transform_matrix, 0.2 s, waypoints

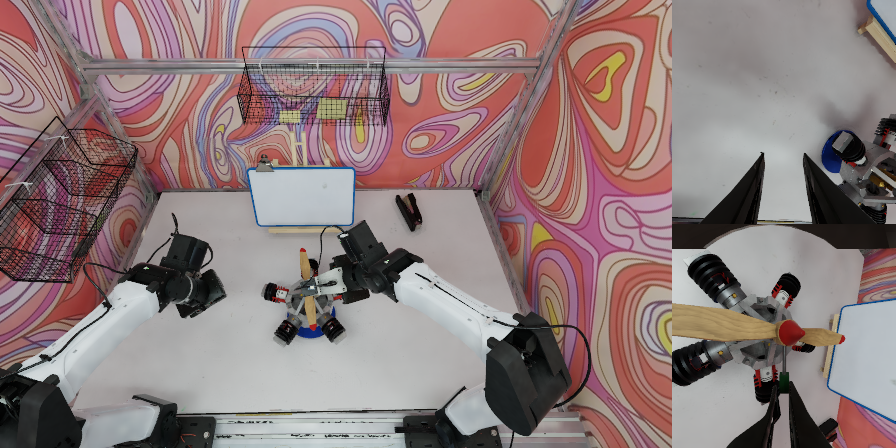R 292 -52 169, 35 48 -80, 84 23 50, 9. L 271 231 127, 36 -10 -93, 45 -85 27, 37. Camera -124 -58 881, 64 0 -77, -1 -100 0
right matrix: -0.421 0.836 0.352 0.292 0.848 0.226 0.479 -0.052 0.321 0.501 -0.804 0.169; gripper: 0.009
left matrix: 0.814 0.454 0.363 0.271 0.518 -0.849 -0.100 0.231 0.263 0.269 -0.926 0.127; gripper: 0.037

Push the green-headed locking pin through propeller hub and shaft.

right matrix: -0.428 0.834 0.348 0.292 0.845 0.232 0.482 -0.048 0.321 0.501 -0.804 0.168; gripper: 0.000
